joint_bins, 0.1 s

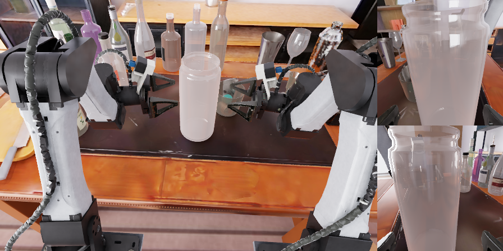R joints -4 123 49 83 -84 10, 391 -87 152, 17 99 2, 99 -17 -1, 93. L joints 4 121 47 84 84 -9, 384 90 156, 18 -98 2, -98 -18 -2, 92. Camera -86 28 531, 68 2 -74, 5 -100 2

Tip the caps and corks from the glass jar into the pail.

125 126 127 127 128 128 255 129 127 127 126 129 129 255
